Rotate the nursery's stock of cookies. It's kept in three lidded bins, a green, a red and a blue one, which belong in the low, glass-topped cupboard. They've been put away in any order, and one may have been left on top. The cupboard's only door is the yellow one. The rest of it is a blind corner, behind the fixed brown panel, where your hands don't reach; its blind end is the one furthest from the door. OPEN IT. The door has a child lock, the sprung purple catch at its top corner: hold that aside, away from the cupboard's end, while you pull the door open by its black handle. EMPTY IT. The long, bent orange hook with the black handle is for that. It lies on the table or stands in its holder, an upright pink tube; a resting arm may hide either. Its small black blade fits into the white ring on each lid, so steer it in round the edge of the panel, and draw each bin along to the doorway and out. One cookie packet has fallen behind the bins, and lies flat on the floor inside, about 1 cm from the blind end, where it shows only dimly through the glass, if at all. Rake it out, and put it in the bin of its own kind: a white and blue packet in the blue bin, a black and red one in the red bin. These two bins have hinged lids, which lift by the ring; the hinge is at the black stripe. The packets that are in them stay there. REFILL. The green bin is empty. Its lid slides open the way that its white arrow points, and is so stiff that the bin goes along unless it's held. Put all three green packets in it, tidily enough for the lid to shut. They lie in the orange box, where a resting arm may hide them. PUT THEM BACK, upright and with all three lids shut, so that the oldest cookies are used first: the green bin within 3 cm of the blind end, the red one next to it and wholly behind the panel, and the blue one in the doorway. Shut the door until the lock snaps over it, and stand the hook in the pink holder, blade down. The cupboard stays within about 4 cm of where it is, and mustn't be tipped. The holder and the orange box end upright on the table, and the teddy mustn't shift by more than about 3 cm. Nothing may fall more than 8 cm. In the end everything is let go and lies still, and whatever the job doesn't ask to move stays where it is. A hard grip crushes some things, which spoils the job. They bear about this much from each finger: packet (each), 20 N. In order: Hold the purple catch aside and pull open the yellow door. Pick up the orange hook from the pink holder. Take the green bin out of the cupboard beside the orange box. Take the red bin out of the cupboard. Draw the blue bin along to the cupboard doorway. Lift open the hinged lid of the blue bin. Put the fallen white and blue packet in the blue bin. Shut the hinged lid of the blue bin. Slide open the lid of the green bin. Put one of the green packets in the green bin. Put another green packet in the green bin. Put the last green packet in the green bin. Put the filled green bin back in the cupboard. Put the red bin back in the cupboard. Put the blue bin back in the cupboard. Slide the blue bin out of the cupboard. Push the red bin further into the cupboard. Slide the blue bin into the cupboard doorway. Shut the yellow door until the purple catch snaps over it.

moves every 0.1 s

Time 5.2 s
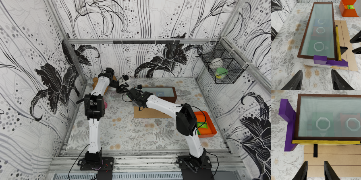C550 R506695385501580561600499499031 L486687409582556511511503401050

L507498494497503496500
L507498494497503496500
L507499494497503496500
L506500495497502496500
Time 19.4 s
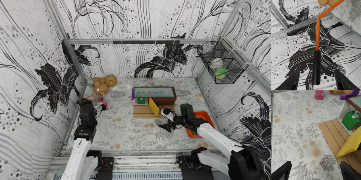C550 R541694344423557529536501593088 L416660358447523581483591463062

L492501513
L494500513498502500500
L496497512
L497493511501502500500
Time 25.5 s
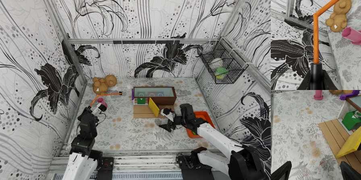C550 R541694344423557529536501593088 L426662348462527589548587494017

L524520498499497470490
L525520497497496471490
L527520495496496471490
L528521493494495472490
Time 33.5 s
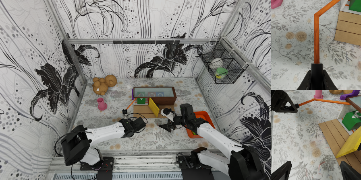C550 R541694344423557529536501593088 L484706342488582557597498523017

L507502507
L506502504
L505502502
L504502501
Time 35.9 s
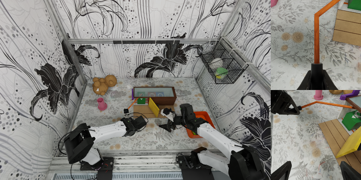C550 R541694344423557529536501593088 L485709344488583555598500522017

L497506500499499503490
hold
L498501498
L497501497500498500490
L495501492
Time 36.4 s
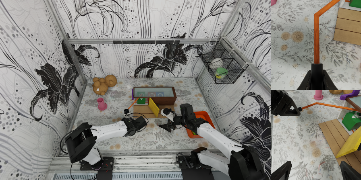C550 R541694344423557529536501593088 L485709344487583555598500522017

L494502488499498500490
L490502482499499500490
L487502476499501501490
L482502471499502502490
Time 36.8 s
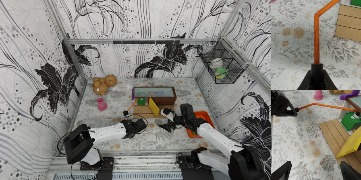C550 R541694344423557529536501593088 L485710339489583555598499521017

L481502468499503502490
L479502468499502502490
L478502468499502503490
L478502469499502503490
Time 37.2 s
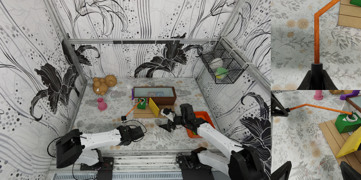C550 R541694344423557529536501593088 L482710330492583555599499516017

L478502469499502503490
L478502471500501503490
L479502473500500503490
L481502477500499503490
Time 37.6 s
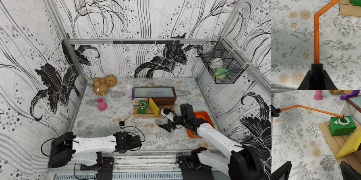C550 R541694344423557529536501593088 L479709321495584555599498512017

L482502479500498503490
L483502480500498503490
L484502480501497503490
L485502481501497503490
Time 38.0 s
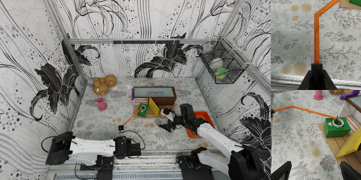C550 R541694344423557529536501593088 L479709314496584555599498510017

L486501482501497503490
L487501487501498504490
L490501490501499504490
L490500495501499504490
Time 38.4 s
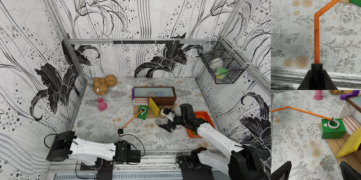C550 R541694344423557529536501593088 L478710310496583555599498510017

L491500497500499503490
L493499500500500503490
L495499502500500503490
L496498504500500503490
L498497505500500504490
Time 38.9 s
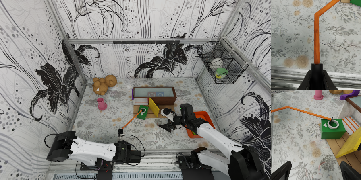C550 R541694344423557529536501593088 L478710310496583555599498510017

L496496504500500504490
L495494502500500504490
L493490500500500504490
L492485500500500504490
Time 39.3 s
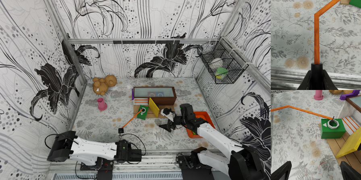C550 R541694344423557529536501593088 L478708311494583555599500510017

L494481500500500502490
L496478500500500501490
L495483500
L494490501
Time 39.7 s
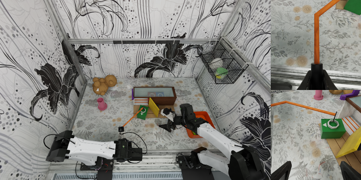C550 R541694344423557529536501593088 L480703311496583555599498510017

L491496501
L492497500
L493497500
L494497500
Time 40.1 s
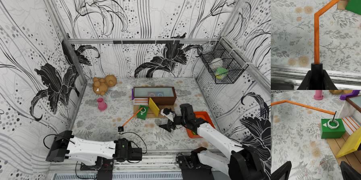C550 R541694344423557529536501593088 L479703311494583555599500511017

L495497500
L497498500
L499499500
hold
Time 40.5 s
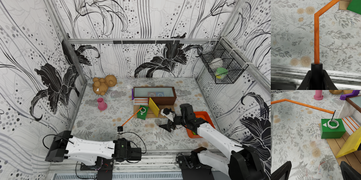C550 R541694344423557529536501593088 L477702311493583555599501510017

hold
hold
R499501500501497497500 L499500503500498499490
R499503499502494494500 L497500505500496499490
R495501502504489489500 L494502512500492499490
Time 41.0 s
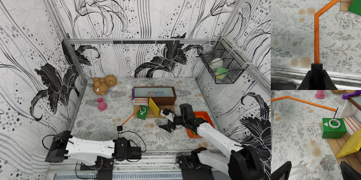C550 R540695344423558527532499595088 L477702312492583555599501513017

R492497506506485486500 L492504517500489498490
R489495510507483483500 L490510520500487498490
R490497510508482481500 L491517520500488498490
R491501509507482480500 L488524518500489500490
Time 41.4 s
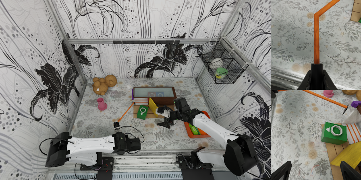C550 R535692347428567518514488598088 L472704319485583553596500528017

R493504509507482480500 L485527517499489501490
R494507510507482479500 L491521511499493501490
R495509510506482479500 L498514506
R496511511506482478500 L503508502
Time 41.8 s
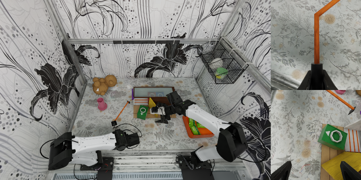C550 R531692352437577512492479597088 L469708322479583551593501537017

R497513511506483478500 L501507500
R497515510506482478500 L500507500
R498516510505482477500 L499507499
R498516511505482477500 L499506499
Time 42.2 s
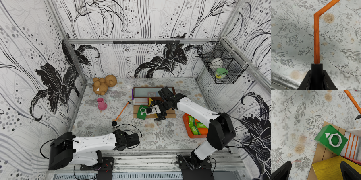C550 R527694357451587508470474592088 L469709322480584551593501536017

R499516511505482477500 L500504499
R499516510504482477500
R500516510504482476500
R500516510504482476500
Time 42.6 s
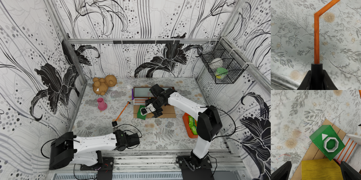C550 R522697362466594507449475582088 L469710322480584551593501536017

R501516509504482476500
R501515509503481476500
R502515509503481476500
R501515509503481477500
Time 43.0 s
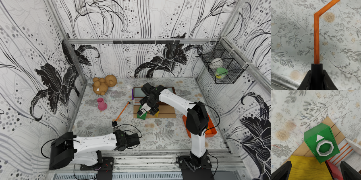C550 R518700367481598509431480569088 L469710322480584551593501536017

R501515508503481478500
R501514508503482479500
R502514507503484480500
R504513505502486482500
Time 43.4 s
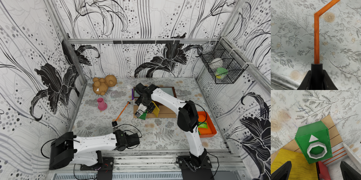C550 R514702371493599514417486555088 L469710322480584551593501536017

R506512503501489484500
R507511502500491486500
R506510501500492487500
R505511501500493488500
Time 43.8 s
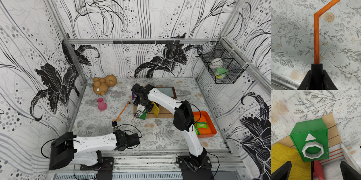C550 R512703373499599517412491547088 L469710322480584551593501536017

R504511500499493489500
R505511499499494489500
R507510498498496491500
R509509497498498492500
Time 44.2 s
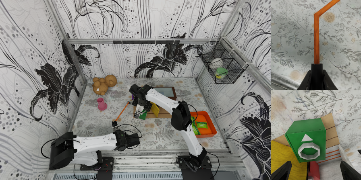C550 R510704374501598519409493542088 L469710322480584551593501536017

R510508496497499492500
R509508496497499493500
R509508496497499493500
R508508496497500494500
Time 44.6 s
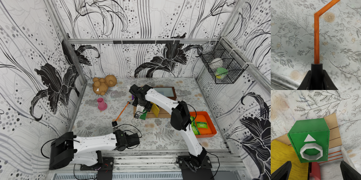C550 R512705374504598517409497541088 L469710322480584551593501536017

R506505497498500496500
R503502499
hold
hold
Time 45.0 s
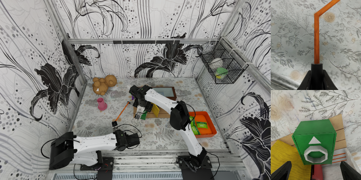C550 R513706373507598516409500541088 L469710322479584551593501536017

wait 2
R496503502501500501500
R494506505502499502500
R494514505503499503500
R494520505502499502500
R497523503
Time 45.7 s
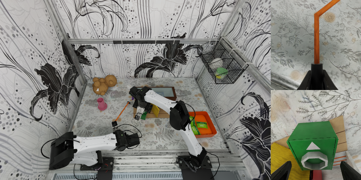C550 R513710373507598517409499541088 L469710322479584551593501536017

R495514504502500502500
R497514502
R499514501
R500514500500500500500
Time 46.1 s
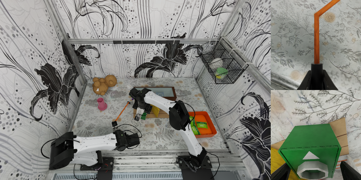C550 R512714374506598517409499540088 L469710322479584551593501536017

R500511500
R499509501
R501511499
R502510498499500499500
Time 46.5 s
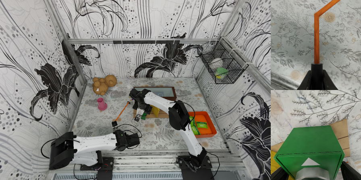C550 R512715374506598517409499540088 L469710322479584551593501536017

R502508498
R501506499
R501506499
R501506499
R501506499
R501506499
R501505499
R501505499
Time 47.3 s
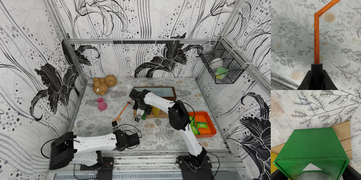C550 R513717373507598516409500540088 L469710322479584551593501536017

R500503499
hold
hold
hold
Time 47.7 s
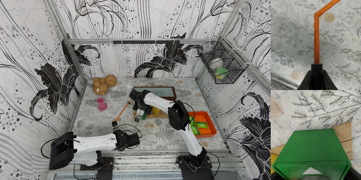C550 R513717373507598516409500540088 L469710322479584551593501536017

R500500500500500500470
R500500500500500500470
R500500500500500500484
R500500500500500500490
